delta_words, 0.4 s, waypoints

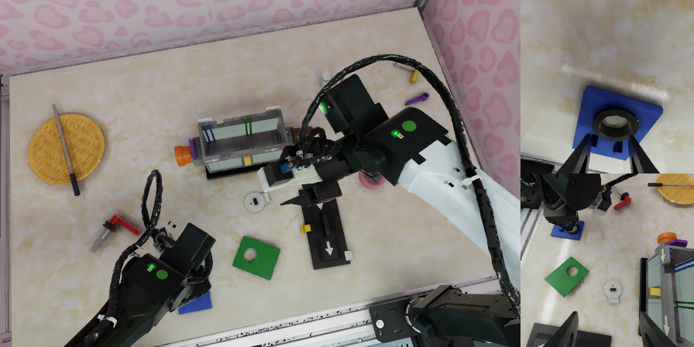R 40 569 140, -68 71 -18, -31 -6 95, 56. L -146 736 -34, 0 100 -7, 89 3 46, 34. Camera 767, 0 96 28, 100 0 0

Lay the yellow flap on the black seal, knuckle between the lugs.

R right 0 open 1 L right 2 up 11 away 6 tipaway 1 close 1
